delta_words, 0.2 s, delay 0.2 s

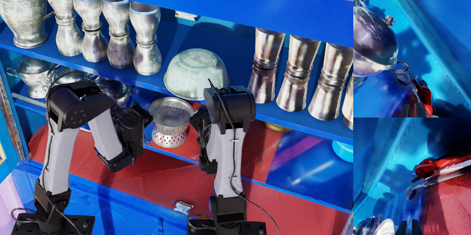R 82 899 1023, -10 9 99, 55 84 -3, 7. L -127 879 1023, -5 1 100, 63 -77 4, 8. Camera 1013, 0 67 74, 100 0 0

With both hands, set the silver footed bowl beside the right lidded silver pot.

R left 42 up 5 away 37 tipaway 4 ccw 6 close 7 L left 28 up 9 away 9 tipaway 3 ccw 2 tipright 1 close 8
